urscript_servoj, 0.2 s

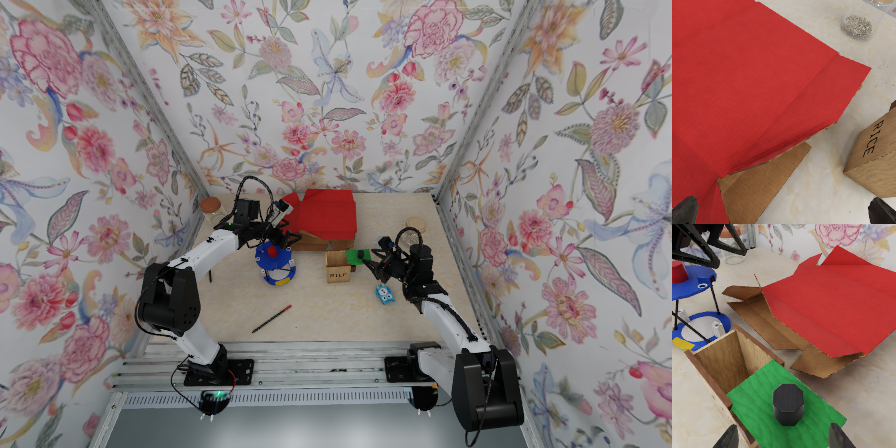R joints 5 61 28 8 -41 -17, 304 -171 173, 63 71 -32, 75 -67 -1, 50. L joints -13 99 73 -18 38 20, 421 101 171, 41 -73 -55, -80 -57 16, 94. Camera -121 -50 881, 63 -1 -78, -2 -100 0
servoj([0.0795, 1.0690, 0.4932, 0.1392, -0.7159, -0.2903]) # right
rq_move(120) # right
servoj([-0.2258, 1.7294, 1.2751, -0.3180, 0.6682, 0.3461]) # left
rq_move(2) # left

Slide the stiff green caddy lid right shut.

servoj([0.0795, 1.0690, 0.4932, 0.1401, -0.7146, -0.2897]) # right
servoj([-0.3680, 1.7279, 1.2825, -0.4333, 0.7704, 0.6276]) # left
